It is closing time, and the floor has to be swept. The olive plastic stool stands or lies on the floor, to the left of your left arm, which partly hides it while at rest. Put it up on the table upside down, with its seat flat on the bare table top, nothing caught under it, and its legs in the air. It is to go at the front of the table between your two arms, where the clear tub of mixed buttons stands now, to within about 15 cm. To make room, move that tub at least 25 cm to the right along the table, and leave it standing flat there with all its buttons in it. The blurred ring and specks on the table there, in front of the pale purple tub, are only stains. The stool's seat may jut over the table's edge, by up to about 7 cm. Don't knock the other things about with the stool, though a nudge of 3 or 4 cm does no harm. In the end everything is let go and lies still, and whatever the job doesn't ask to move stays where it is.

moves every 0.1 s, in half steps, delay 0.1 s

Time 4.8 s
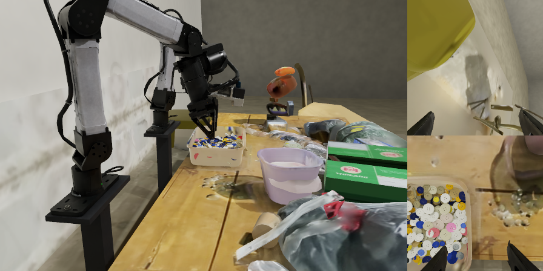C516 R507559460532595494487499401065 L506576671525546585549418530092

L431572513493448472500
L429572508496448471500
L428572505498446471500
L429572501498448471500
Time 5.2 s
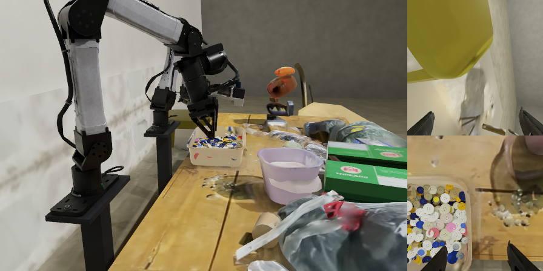C516 R507559460532595494487499401065 L499586672513545588531413539092

L432566498499452474500
L441550499501460479500
L449542498502466484500
L455534500503470486500
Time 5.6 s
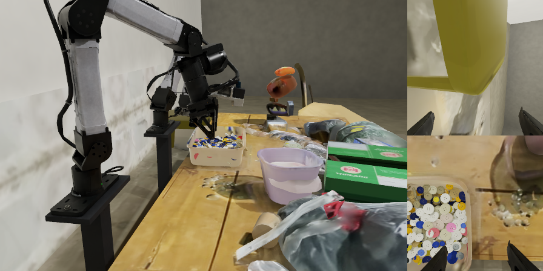C516 R507559460532595494487499401065 L492596672501545589512411544092

L461530503502474490500
L464522504503478491500
L473510509505482493500
L478508513504486495500
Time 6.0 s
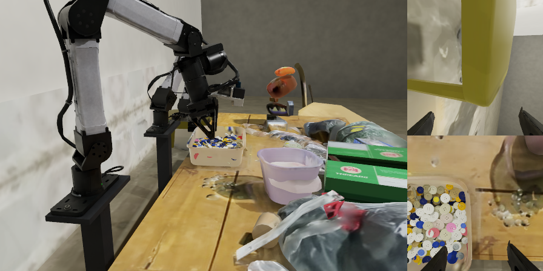C516 R507559460532595494487499401065 L488601670495545589502411545092

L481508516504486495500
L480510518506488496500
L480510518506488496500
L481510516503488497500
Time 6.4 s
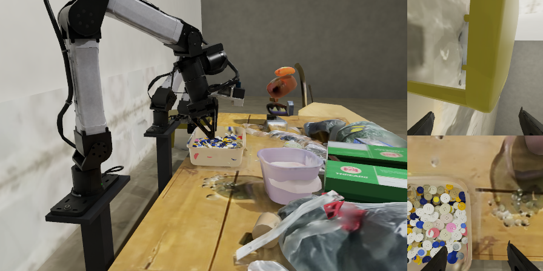C516 R507559460532595494487499401065 L486603671492545589498411545092

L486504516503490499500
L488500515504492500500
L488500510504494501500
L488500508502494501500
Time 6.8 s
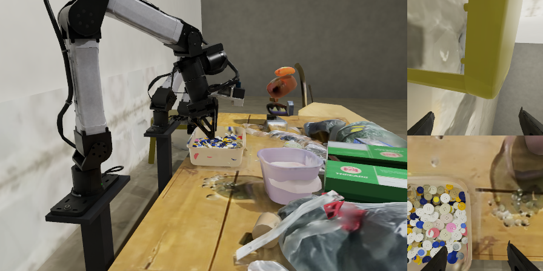C516 R507559460532595494487499401065 L486604672491545589497410544092

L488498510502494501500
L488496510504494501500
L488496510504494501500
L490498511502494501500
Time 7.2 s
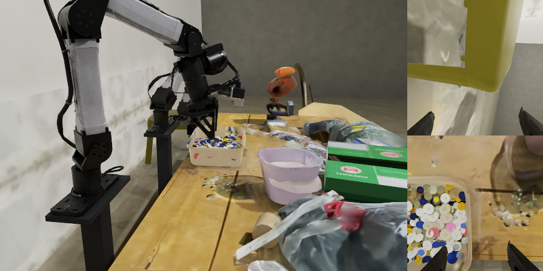C516 R507559460532595494487499401065 L485605672491545589497411545092

L490498511502494501500
L490496511504494501500
L490496511504494501500
L490496511504494501500
L490496511504494501500
R502528505500500500495 L461494513504494501500
R503558510500500500495 L432490516504494501500
R496556505 L439496509
R490548498498498506500 L441510515496502505500
R496532500 L445512529496506505500
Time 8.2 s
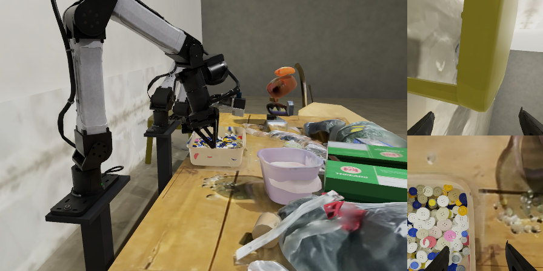C516 R507566461532594495487499401061 L477603674487542590493409542092

R496536500 L432516539496504505500
R494536498 L448522560500506504500
R492532497 L472528575500508504500
R494522498 L488526566500510504500
